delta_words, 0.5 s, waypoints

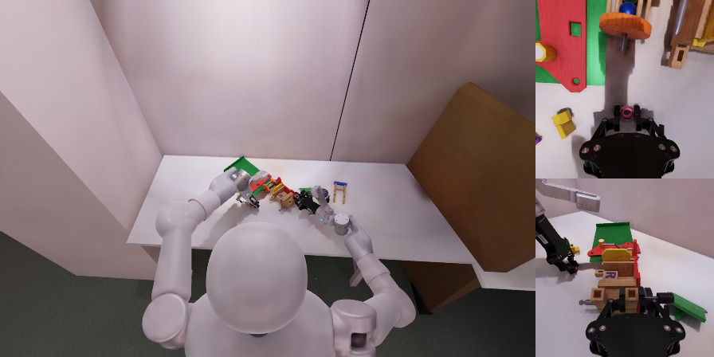R 129 1030 721, -66 22 72, 74 1 67, 18. L -86 1093 725, 16 97 20, 78 0 -63, 20. Camera 1109, -1 78 63, 100 1 0

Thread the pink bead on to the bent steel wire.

R right 0 tipaway 0 close 14 L right 4 up 35 away 3 ccw 6 tipright 9 close 12
